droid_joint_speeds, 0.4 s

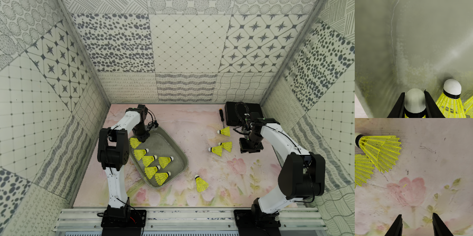R joints 0 93 72 -67 0 0, 292 -306 112, 2 -2 -100, 0 -100 2, 40. L joints -6 119 94 -63 -4 44, 401 273 54, 1 6 -100, -77 -63 -4, 25. Camera -106 62 878, 63 0 -77, 0 -100 0

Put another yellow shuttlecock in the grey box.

[0.00, 0.00, 0.00, 0.00, 0.00, 0.00, 0.56, 0.00, 0.03, -0.09, 0.12, 0.00, 0.00, 0.78]
